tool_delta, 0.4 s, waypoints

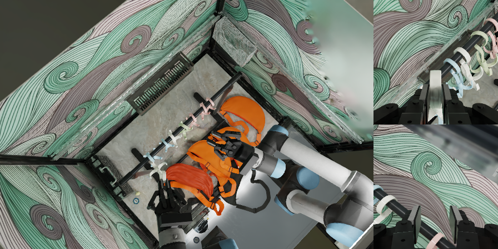R 100 920 102, -89 -21 40, 44 -56 70, 30. L -78 851 -64, -19 50 85, 94 34 1, 12. Camera 1645, 0 99 17, 100 0 0

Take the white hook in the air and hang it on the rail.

R461476504468467555499 L459465509525465435488
